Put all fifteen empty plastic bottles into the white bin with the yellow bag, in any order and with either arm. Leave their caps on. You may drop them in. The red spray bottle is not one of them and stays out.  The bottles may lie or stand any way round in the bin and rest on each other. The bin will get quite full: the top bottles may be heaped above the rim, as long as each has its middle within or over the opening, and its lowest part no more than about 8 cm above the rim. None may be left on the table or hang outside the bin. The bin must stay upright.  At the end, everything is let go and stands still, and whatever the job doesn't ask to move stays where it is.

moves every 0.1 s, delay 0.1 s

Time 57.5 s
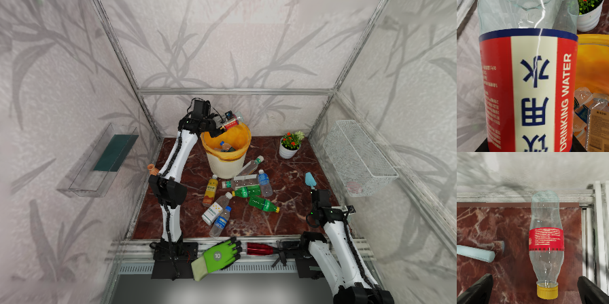C550 R624697316567571524517518403081 L494632409554556563538550422050

R501509489490501501500 L501479504508502497500
R500509489490501501500 L500479503508502497500
R500508490491500501500 L500479503508502497500
R500506491493500500500 L500481503507502498500
R500504493495500500500 L500484501505501498500
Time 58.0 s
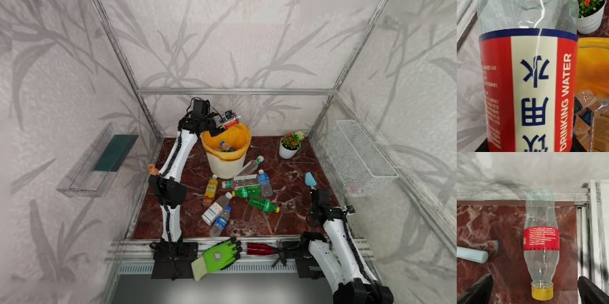C550 R624699315566572520515513402081 L494630410556552564538552424050

R500502496497500500500 L500488500504501499500
R500501498 L500497499
hold
L499501498
L499502498
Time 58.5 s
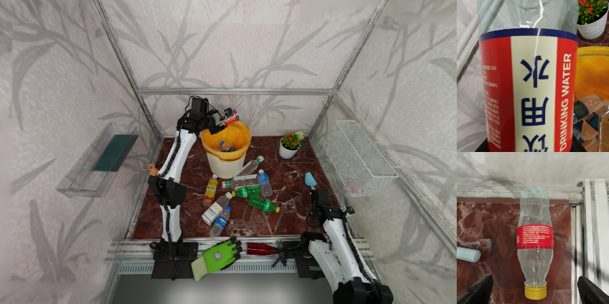C550 R624699313566573518515510402081 L495627410557549566538555426050

L499502498
L499502498
L499500498
L499498498
L499498498
L499498498
R505504502 L499497498500500500538
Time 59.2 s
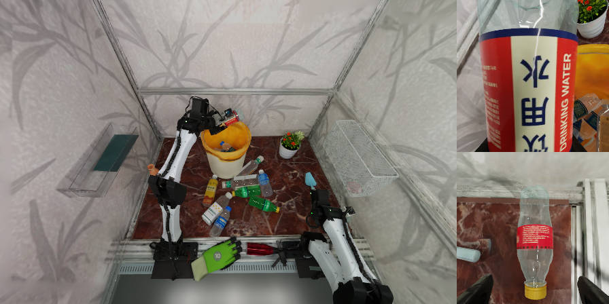C550 R624700313566573518515510402081 L495628410557550565538554425050

R510510503500498500500 L499496499500500500538
R519519506 L499496499500500500522
R524525513502496500500 L499496499
R527527521504494500500
R521517525505492499500 L500502499
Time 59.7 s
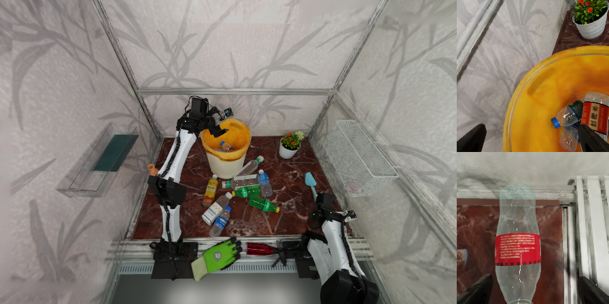C550 R631710310566575510510504401081 L494626410557549566538555426086

R519510527507492498500 L499504497
R519505528509493497500 L499504496498499500500
R518505523509495498495 L498503492
R516505520508495498495 L497503488497498500500
R511498520508495497492 L497502485496498499500
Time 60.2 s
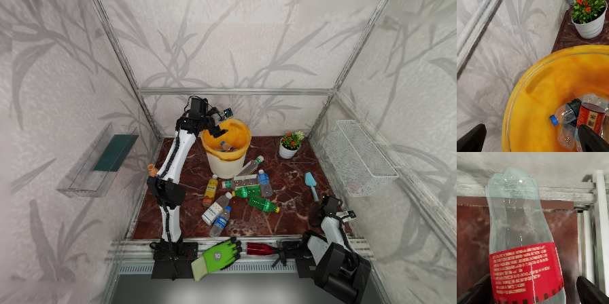C550 R636717312564576511513503401076 L494626408557550565538554425086

R508494519508496497492 L496502484496497499500
R506492516507497498492 L494506474493495498500
R504493513506498498492 L492509466490494498500
R503493511506498499492 L490509460490492497500
R503493511506498499492 L490507458490492497500
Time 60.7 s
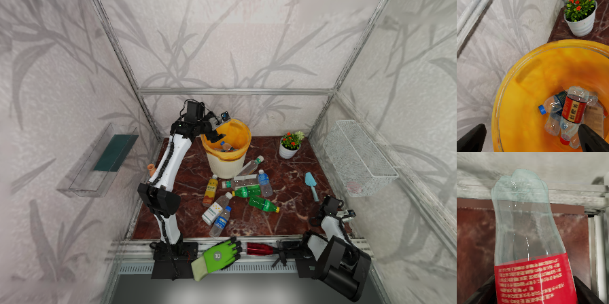C550 R637717315565575514515505401062 L490626397555553564542548423086

R503494509505498499492 L493509466491493497500
R501486507503498499492 L496511474492494497500
R499479504502499499492 L496517478491494498500
R496467502501498499492 L497522478490494499500
R494460499500498500492 L497520477491494499500
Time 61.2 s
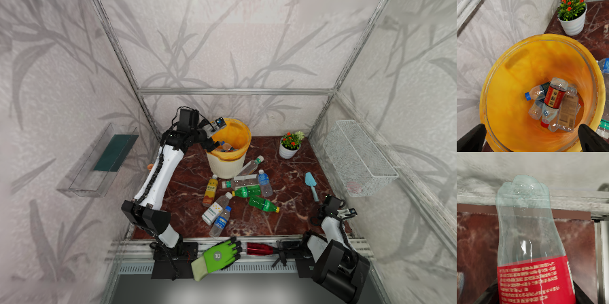C550 R638712317566572520517511402051 L486626384553556564549541423086

R487460493501496500492 L496519475491495499500
R480465486502495501495 L495519475492494499500
R473471486502490501506 L495520476492494499500
R469473489501486501500 L495522477491494499500
R467472497499481500500 L495523478491494499500
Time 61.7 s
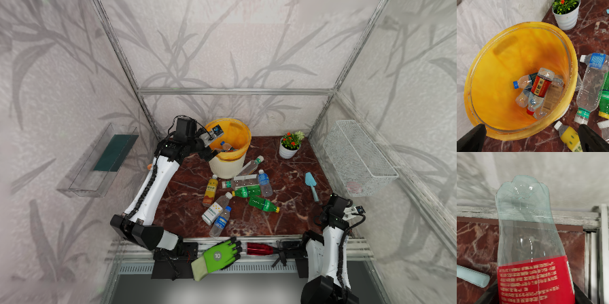C550 R633695317567566533526521406051 L483629373551559563554536424086

R465472502498478500500 L495524479491494499500
R466471506497476500500 L496526478491494500500
R468470508496475500500 L496525479491494500500
R469470510495475499500 L496525480491494500500
R470470513495474498500 L495526481491494500500
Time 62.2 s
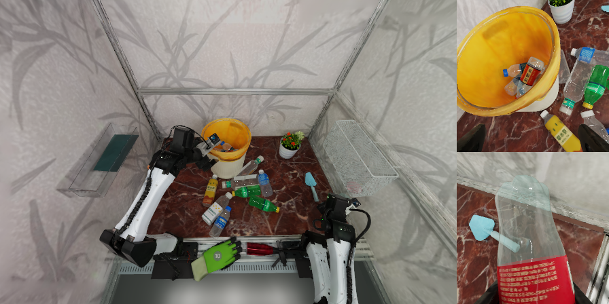C550 R621682321555564554555521419051 L481634363549561562558530425086

R470471517494474498500 L495527481491494500500
R472472518494474497500 L495528480491494501500
R471472520495474497500 L495527481491494501495
R471472521496474496500 L495528482491494501495
R470472522496473495500 L495529482491494501492
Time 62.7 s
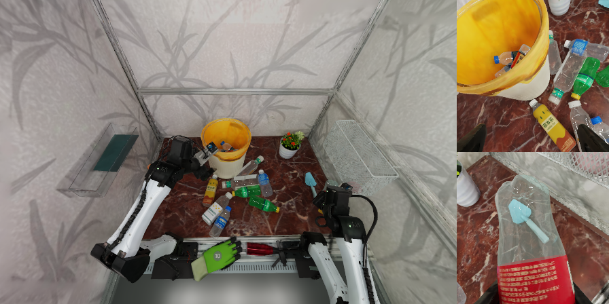C550 R609671329536566566580515441051 L478639355546564561563525426082

R469472523497473495500 L495530482491494501492
R468472524498472494500 L495529482491494501492
R467473524499472494500 L495528483491494501492
R465473525500472493500 L495529484491494501495
R464472526502472493500 L495530484491495502500
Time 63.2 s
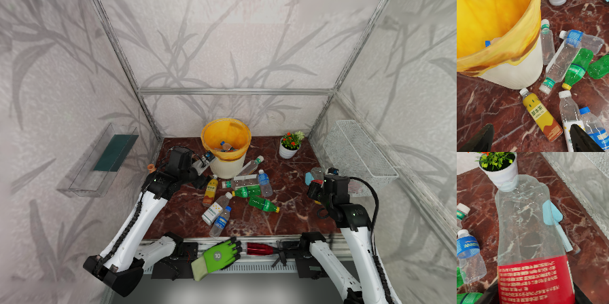C550 R598663338517568572595507471051 L476645347544567559567519428069

R462471527504472493500 L495531483491495502500
R462469527506472494500 L495531483491495502500
R460469527507472494500 L495531484491495502500
R459469526507472494500 L495531484491494502500
R457469526508472493500 L495532485491495502500
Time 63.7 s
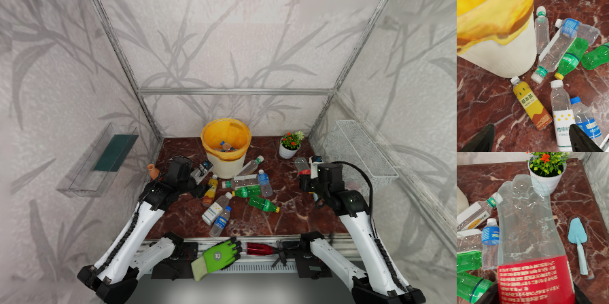C550 R585656348498567574600498505051 L474652339543570557569515430069

R457469525509473493500 L495532484491495502500
R457469524510473494500 L495532485491495502500
R456469524511474494500 L495532485491495503500
R456467523512474494500 L495532485491495503500
R455467524512474494500 L495533486491495503500
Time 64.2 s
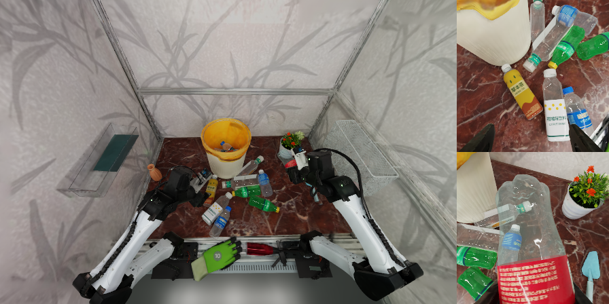C550 R570650357481565573592487536051 L473659332542573554572510431069

R455468523512475495500 L494533486492495503500
R454468523513476495500 L494533486492495503500
R454468521513476495500 L494533486492495504500
R454467521513477496500 L494533486492496504500
R454468521514478497500 L494533487492496504500
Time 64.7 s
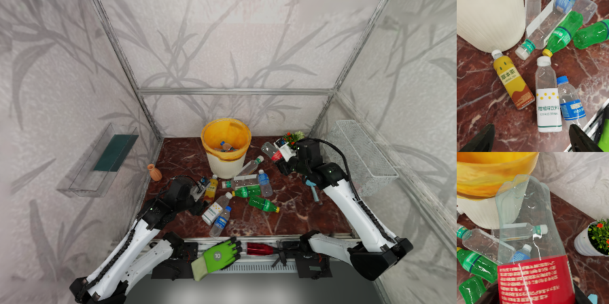C550 R555644367466562571577475559051 L472667326541575552573506432069

R454469521514479497500 L493533487492496504500
R453469520513480497500 L494533487492496504500
R453468521513480497500 L494533487492496505500
R453469521513481498500 L494532488493496505500
R454471520513482499500 L493532489493496505500
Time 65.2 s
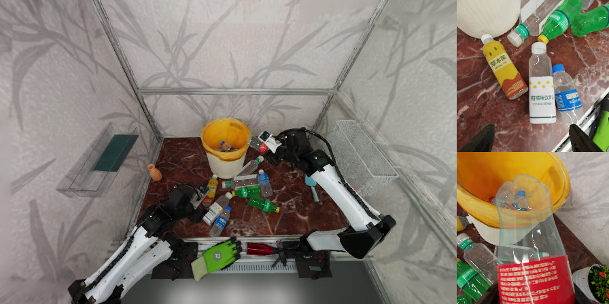C550 R539638376454557568559463572051 L471674321540577549574503433069

R453474519513483499500 L492532489493496505500
R452474519512483500500 L492531489493496505500
R452475519512484500500 L493531489494497505500
R452476519512485501500 L493530490494497506500
R453479519511485502500 L493529491494497506500
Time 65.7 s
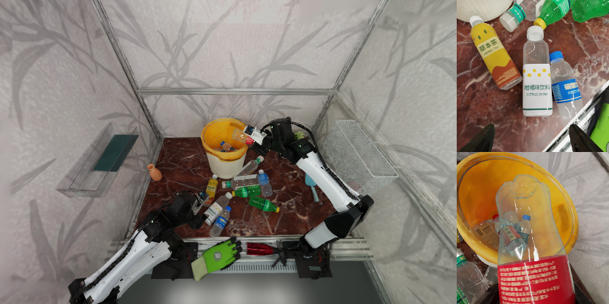C550 R523634385445553564543453577051 L470682316539580546575501434069

R452480518510486502500 L493528492494497506500
R452483519509487502500 L492528492495497506500
R454485517508488503500 L492526492495497506500
R465487509506490503500 L493522494496497505500
R470490507505492503500 L493520495496497505500
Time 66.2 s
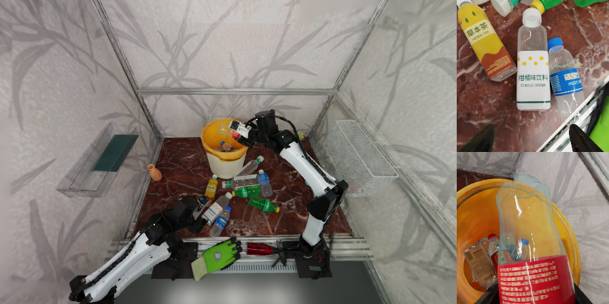C550 R507633395437550560532447578051 L469687314538581544576500434069

R473489505505493504500 L493520496496498506500
R472489506505493504500 L493520496496498506500
R476491503503494504500 L494518497496498506500
R479492502503494504500 L494517496497498506500
R481492501503494504500 L494517496497498506500
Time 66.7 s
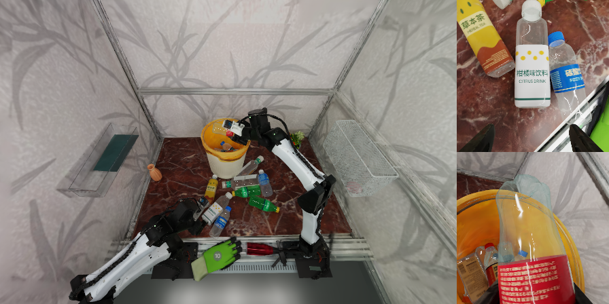C550 R501634398435548558529445578051 L469689313538582543576499435069

R481491500503494504500 L493518496497498506500
R483490500503495504500 L492517498497498506500
R483491499502495504500 L493516498497498506500
R484491499502496504500 L493516498497498506500
R483493499502496504500 L493516497497498506500
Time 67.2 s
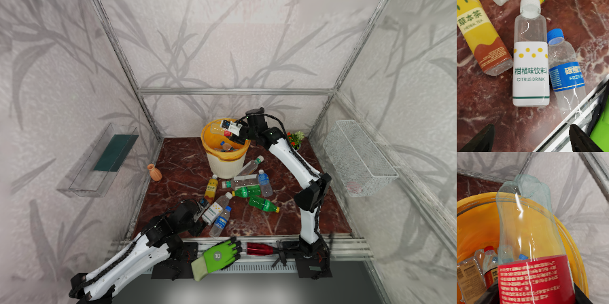C550 R498635400433548557527445579051 L468691312537582542576499435069

R484495498501496503500 L493516497497498506500
R485493498502496503500 L494515498497499505500
R487491497502496504500 L494515498497498506500
R489490496502496503500 L494514498497499505500
R490490496502497504500 L494513498497499505500
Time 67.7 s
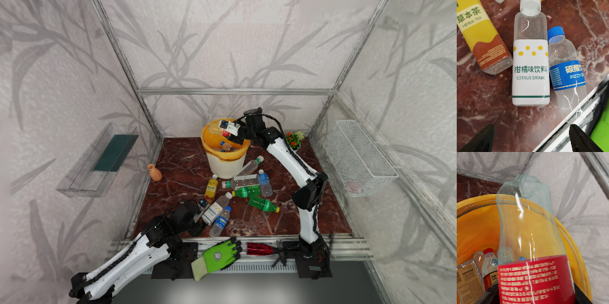C550 R497636400433548556526445579051 L468692312537583542576499435069

R490490496502497504500 L494511499498499505500
R490491496501497503500 L496507499498499504500
R491491496501497503500 L497505500499499503500
R494493497501498503500 L498503500
R498498498
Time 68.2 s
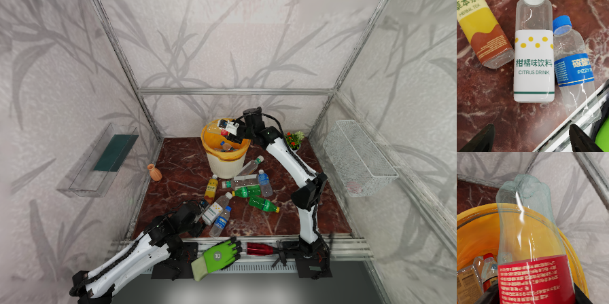C550 R494633399430545555525444579051 L467695311533585541577501436069

R500501500
R501502500
R501503500
R502503500
R502502500
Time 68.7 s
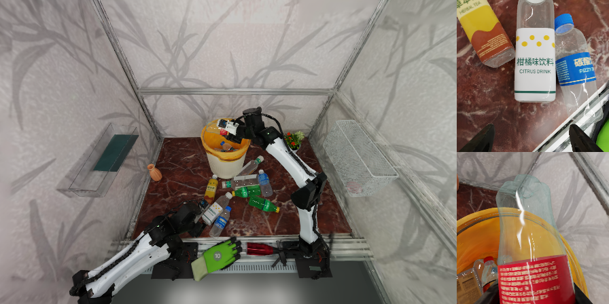C550 R494634400429545554526444579051 L467695311533585541577501436069

hold
R502496499
R501496499
R502496499
R502496499500500500538 L503506503
R501496499500500500538 L505513506
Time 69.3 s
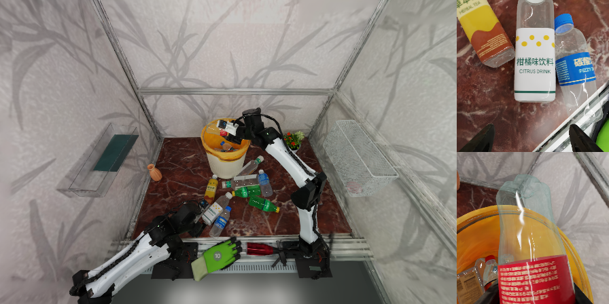C550 R494635400429545554526445579066 L467695311532585541577501436069

R501496499500500500522 L510522511500501499500
R502496500 L515525516
R501496499 L519525520503502496500
R501497499 L522523523504502495500
R501497498 L523517523506502494500
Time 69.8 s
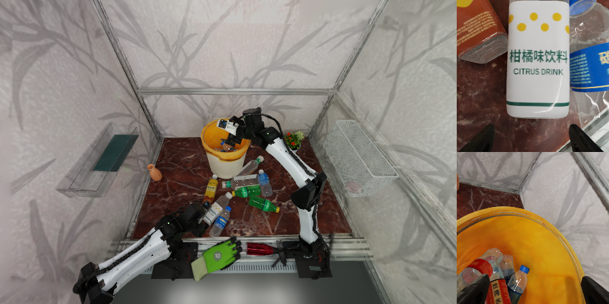C550 R494633400429544555526444579087 L468709314528589536577502437069

R502497498 L523513523506502493500
R502496495 L522507521507502493500
R501497493 L519504519506502493500
R501500489 L516498515506502493495
R502496485 L512495512505502494495
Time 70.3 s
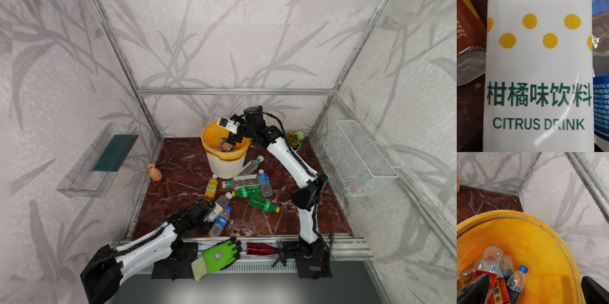C550 R494631399429545555526445579087 L472716318529588537577502437068

R502493480498500499500 L509494508504502495492
R503492477497499498500 L507494507503501496492
R503496475497499497500 L505495505503501497492
R503501474496499496500 L505496504502501497492
R503501472496499495500 L504497503502501498492
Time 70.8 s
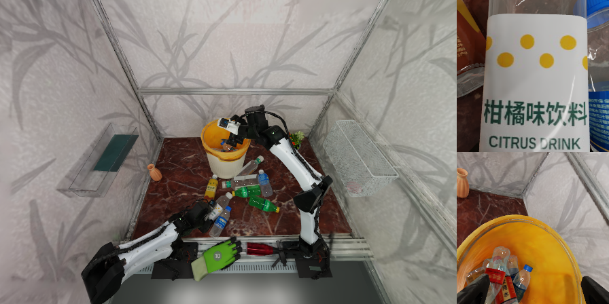C550 R495626391428545552524445580087 L474715320531587539577501436054

R504503470496499494500 L503498502501501498492
R505506470496499493500 L501490501501501499492
R506509469496498493500 L500482499501501499492
R506511468496498492500 L498469497500501500495
R506512467496497491500 L497458497500500500506
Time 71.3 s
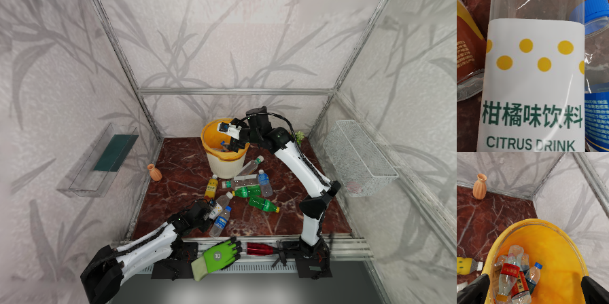C550 R495624378427549547518447583087 L474712320533585541576501435050

R505513466497496490500 L495453497
R506516465497495489500 L491456494500500501500
R506519464497494488500 L487459494500499501500
R506520464498494487500 L486460495501499500500
R506522463499493486500 L486458498503499499500
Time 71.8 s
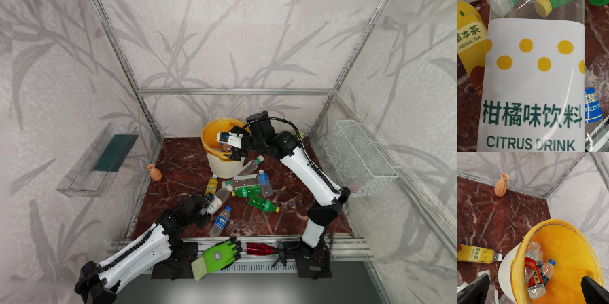C550 R496624364427555540508449586087 L473693321537581546577501437050

R506524462499492486500 L488456501505500498500
R507527462499490485495 L490456503506500498500
R507528462499490485495 L491455505508501498500
R507530462500489484492 L493454507510501497500
R506532462500488484492 L494454509512501497500
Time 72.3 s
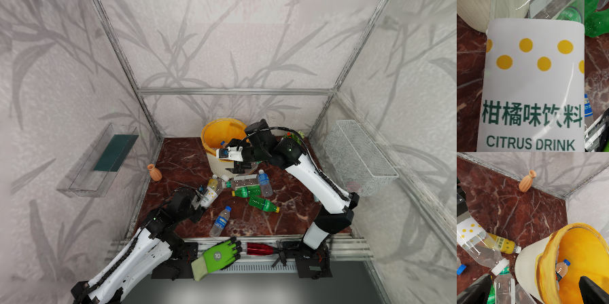C550 R497628348429564530490450586081 L469675325538574555579504439050

R506534463500487484493 L495453511513501497500
R507535464500486483500 L497452513514502497500
R506538465501485483500 L498452516515502497500
R506539466501485482500 L500452519516503497500
R506542468500485482500 L504451524517503498500
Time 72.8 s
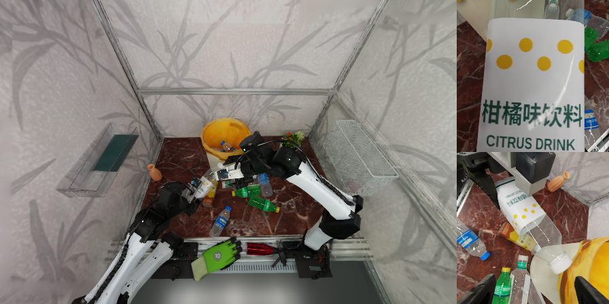C550 R497637333435574517468453582075 L465660330539563567580512442050

R506542471500484482500 L506449528518504498500
R506545474500484482500 L508447531519505498500
R505547475500484482500 L508447533520504498500
R504550477499484481500 L510447534520505498500
R503552479498484481500 L512447535521506499500
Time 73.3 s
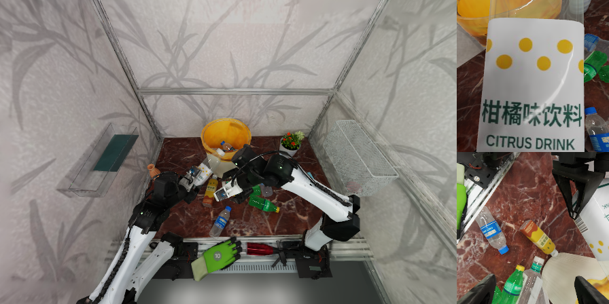C550 R497647323444582506447458574075 L466648341540552575579522442050

R502554483497484481500 L511448537521506499500
R502559484495484480500 L512448538521507499500
R502559485494484480500 L513448539521507499500
R503558485493484481500 L514448539522507499500
R504556486493485482500 L515450539522508499500
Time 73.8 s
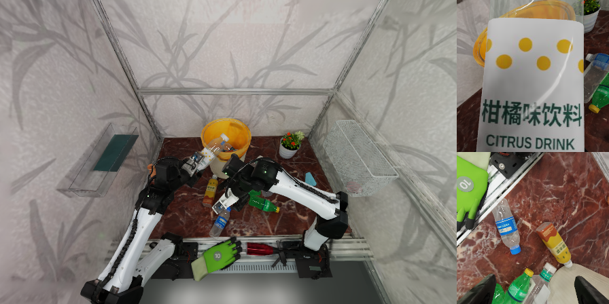C550 R495662319457590496429469564075 L470638358544541580574533442050

R506555486492486482500 L514450539521508499500
R507553488492487483500 L514450540521508499500
R508553489491487484500 L515452541521508499500
R509552490490488484500 L516458541520509500500
R510550492490489485500 L516460542519509500500
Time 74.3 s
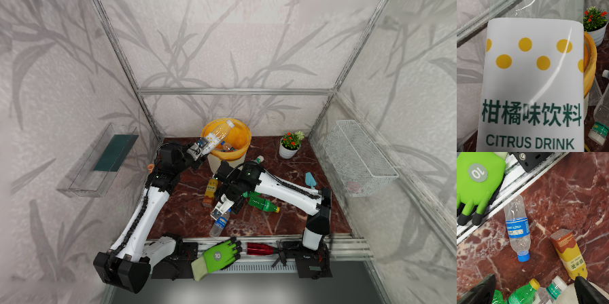C550 R493673318467594488420479556075 L473631373549532581569542442050

R510548494490490486500 L517463542518509500500
R512546495490491486500 L517466542517509499500
R513544498490493487500 L517470541516508499500
R514541499490494488500 L516474538514508499500
R514534497491495489500 L512474526513506499500
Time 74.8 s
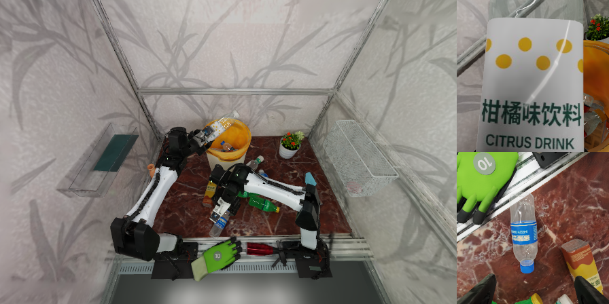C550 R492684318475595481415488551075 L478629391555525580563550441050

R514531496491496490500 L511475521512506498500
R514530496491496490500 L510476518511505498500
R513530496491497490500 L510477520511505498500
R513527496492497491500 L508480515509504498500
R513525496493497491500 L506482512508504499500
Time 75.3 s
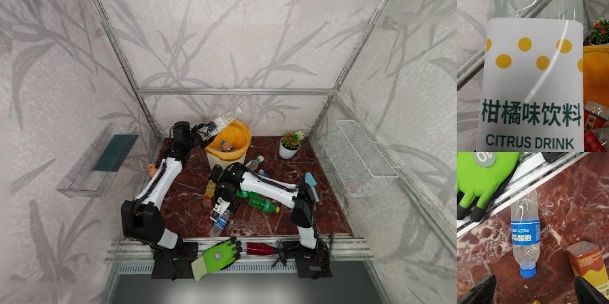C550 R492688320478595477413492549075 L481629399559521578560554441050

R513524496493497492500 L506481510508503499500
R513525496492497491500 L506480510509503498500
R513525496492498491500 L506482508508503498500
R513524495492498491500 L505484508507503498500
R512521495493498492500 L505485509506503498500
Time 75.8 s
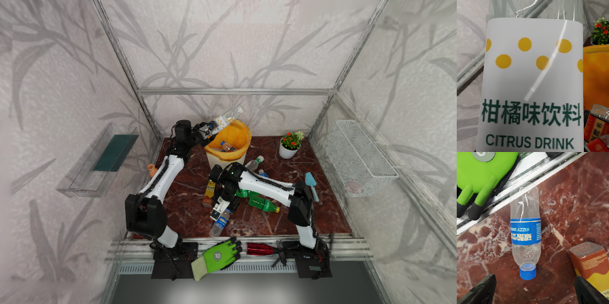C550 R493691321479595476413493549075 L482630402561519577558556441050

R512520495493498492500 L505485510506503499500
R512520495493498492500 L505484508506502499500
R512520494493498492500 L504482505506502498500
R512518494494498493500 L503481502506502498500
R512517494494498493500 L503481502506501498500
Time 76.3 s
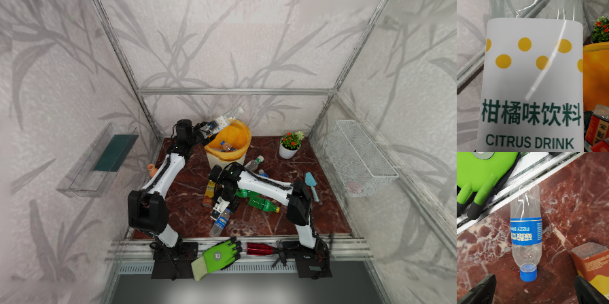C550 R493692321479595475413494549075 L483631404562519577557556440050

R512517494494498493500 L503482502505501498500
R513517493494498493500 L503482502505501498500
R513515493494498493500 L503484502504501498500
R512512493495499493500 L503491501503501498500
R509507494497499495500 L502497500
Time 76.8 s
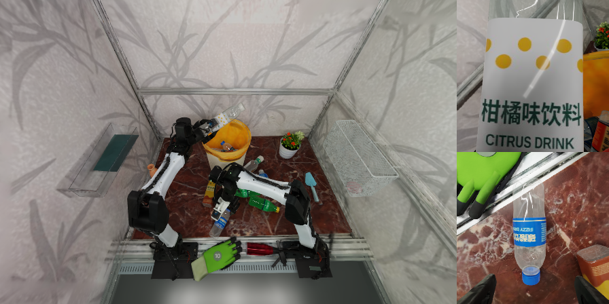C550 R494695320483594471412499548075 L483625404562514577557559443050

R506503496498500497500 L502502500
R503501498 L501503500
L501504500
L500504500
L500503500
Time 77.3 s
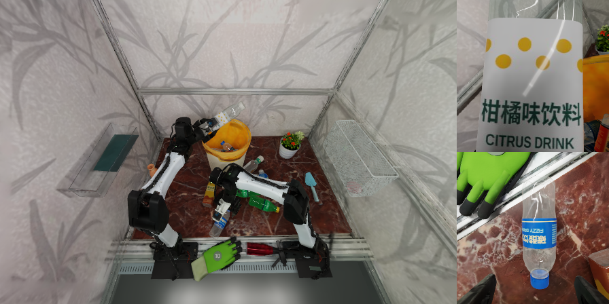C550 R496696319486594469412502547075 L483625404563513577558559443050

L500503500
L500503500
L500503500
L500503500
R497506500500499500500 L500503499499500501538
R494514499500498500500 L500503500499500501538
R491524497 L500503500499500501523
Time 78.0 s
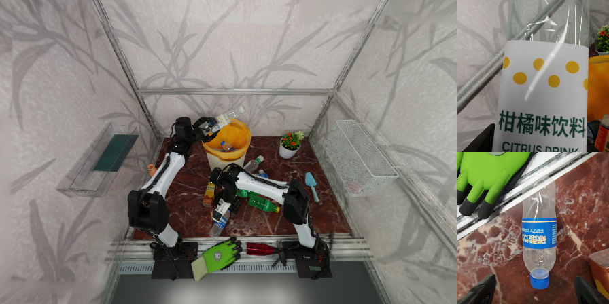C550 R496697319486594469412503547075 L483625404563513577558558443087

R489533494500497501500 L500503500
R488537492501498502500 L500502500
R485536490502498503500 L500502500
R483531490502498504500 L501501499
R482527492502499504500 L502499498498500500500
